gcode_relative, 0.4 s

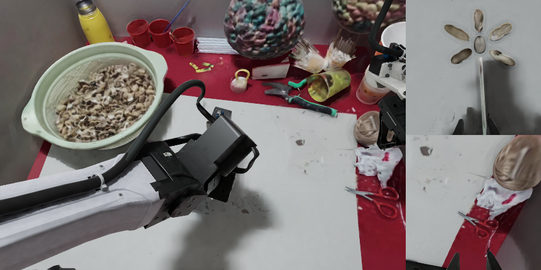R 281 -268 139, -1 0 -100, 30 -95 -1, 23. L 249 23 43, 46 -14 -88, -26 -97 2, 19. Camera 51 5 551, 48 7 -88, 8 -100 -4

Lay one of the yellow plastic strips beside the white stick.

T1 G91 G1 X0.0 Y0.0 Z0.0 A0.0 B0.0 C0.0 S23.4
T2 G91 G1 X-15.8 Y54.2 Z3.0 A-0.3 B-1.3 C-6.2 S19.8
